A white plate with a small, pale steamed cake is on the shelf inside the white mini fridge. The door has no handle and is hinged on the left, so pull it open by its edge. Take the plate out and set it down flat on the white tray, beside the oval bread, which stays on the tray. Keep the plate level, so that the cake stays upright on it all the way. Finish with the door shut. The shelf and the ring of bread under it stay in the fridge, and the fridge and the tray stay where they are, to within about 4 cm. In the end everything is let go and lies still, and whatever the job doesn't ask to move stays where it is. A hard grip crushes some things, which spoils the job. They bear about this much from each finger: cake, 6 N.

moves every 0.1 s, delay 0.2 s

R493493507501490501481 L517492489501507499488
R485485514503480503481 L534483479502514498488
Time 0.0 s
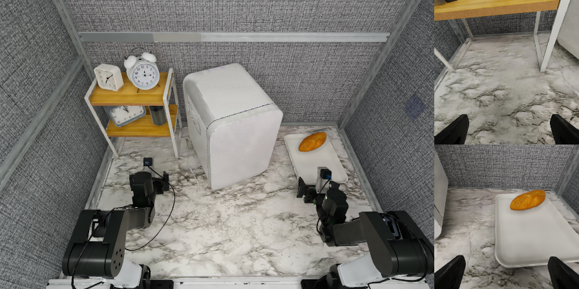C550 R595695377502526597600497498093 L437697385487542590599510509092

R478477521504471504472 L548475470503521496482
R472471524506465504481 L553470468504524496488
R466473522505461504471 L554476467502525496483
R464479518503460504481 L555484464500525497488
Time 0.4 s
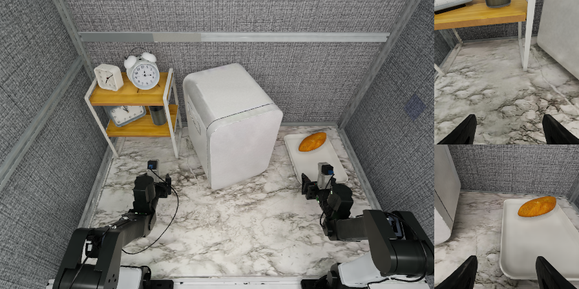C550 R592689383484522596599500517057 L448689378502537593600507495069

R463481515503459504472 L555487463499526497482
R464480513503459504481 L554487463499525498488
R466480512503460504471 L553486463499525498482
R468479511503460505480 L553485463499525498488
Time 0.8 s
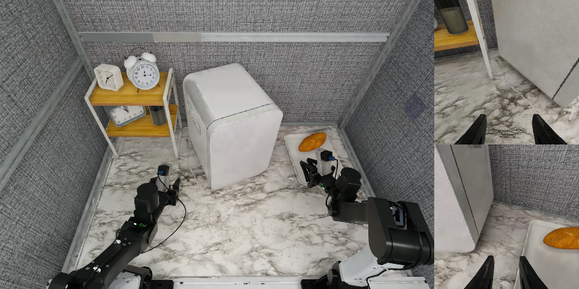C550 R585682390454516587589502546025 L464681369524532592596504473049

R469479510503460505495 L552483463499525498482
R471480509502461505500 L552478465500524497488
R474482507501464504500 L553471466502524496482
R477485504501467504500 L552467467504523495488
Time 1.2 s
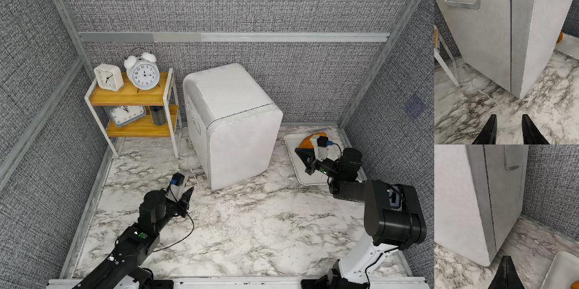C550 R576675397425509565566501575000 L481677358548531582586502449026

R482491500499474504500 L547467469504521495482
R485497496498479503500 L542469472503519495488
R489501494497486502500 L531472480503514495500
R493501495497491502500 L523477486502510496500
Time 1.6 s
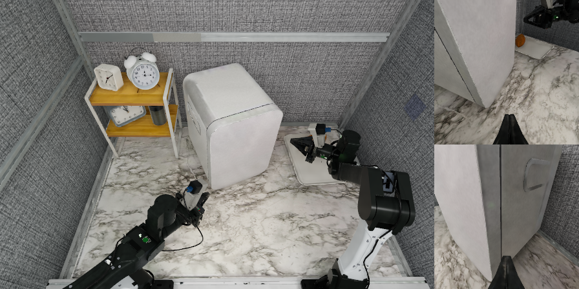C550 R571669402410504543543498590000 L498670347568528568570502429001

R496502496497495501500 L513484493501506497500
R497502498497496501500 L507487497501504497500
R497502499498497501500 L504487499501502497500
R498502500498498501500 L503487499501502497500
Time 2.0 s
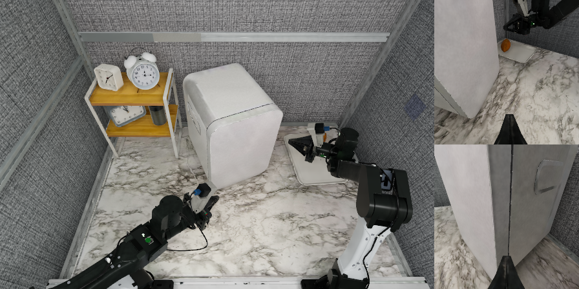C550 R569668400407504536536500593000 L505667343575526561563501422000

R498502501 L504488499501502497500
L503488500501501497500
L503489500501501497500
L502492500
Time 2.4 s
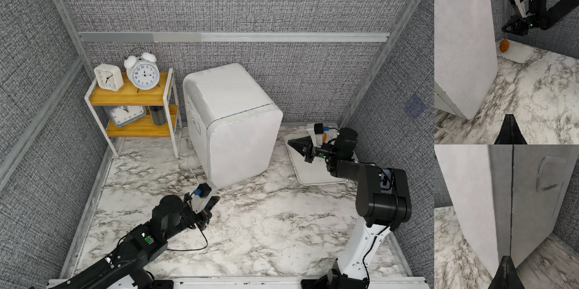C550 R569669400406504534534502594000 L505666343576526560562501422000

L501496500
L500498500
hold
hold
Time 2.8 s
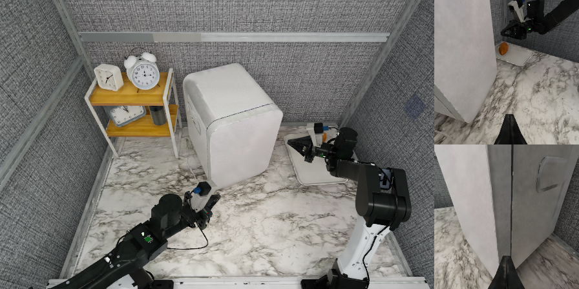C550 R569669400406504534534502594000 L506664343576524560562500421000

R489501505500497499500
R478503510500494500500
R469505513500492500500
R467509512499491500500
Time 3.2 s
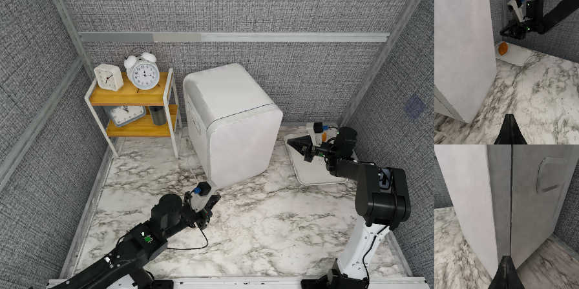C550 R567668401405503532532502595000 L506664343576524560561500421000

R475507507499494500500
R482503503
R487501499
R488501499
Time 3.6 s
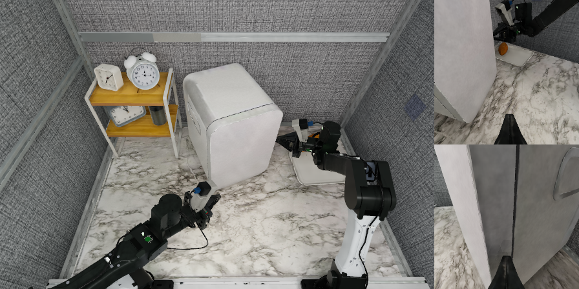C550 R557670405403503523523501597000 L506664343577524560561500421000

R490501496
R493501491
R494501486
R495501483
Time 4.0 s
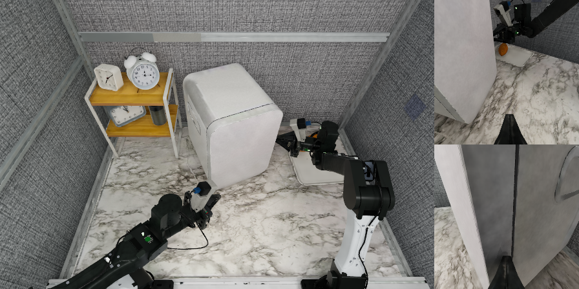C550 R556670405403503525525500597000 L506664343577524560561500421000

R497498477
R498494471
R499492467500497500500
R498491466501496500500
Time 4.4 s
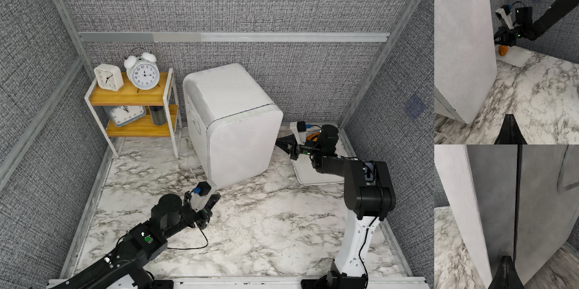C550 R556673403404504527527503596000 L506663343577524560561500421000

R498491465502495500500
R498491465503495500500
R505491473503494500500
R512490481504494500500
